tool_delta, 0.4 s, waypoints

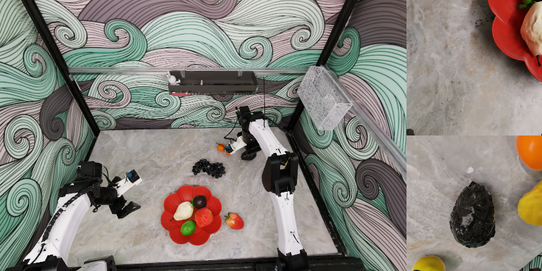R 239 773 646, 21 95 22, -36 -14 92, 79. L -252 734 362, 49 79 36, 59 1 -81, 93. Camera 886, 2 73 68, 100 -2 0

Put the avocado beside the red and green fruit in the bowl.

R505500599496501486499 L500500500500500500501
